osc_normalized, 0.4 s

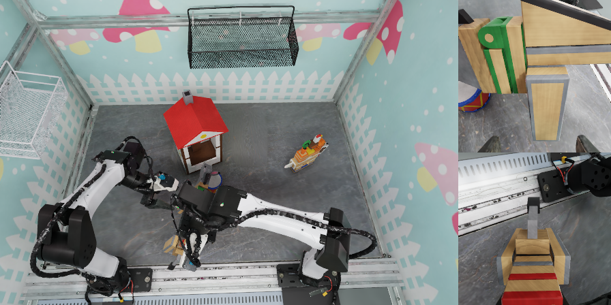R 83 72 195, -18 46 -87, 24 87 42, 31. L 223 128 147, -21 -77 -61, -97 24 4, 62. Camera -105 -27 986, 51 -3 -86, -3 -100 2

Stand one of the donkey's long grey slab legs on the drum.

[0.002, 0.003, 0.000, 0.001, -0.004, 0.000, 1.00, 0.000, 0.002, 0.000, -0.005, -0.006, -0.010, -0.33]
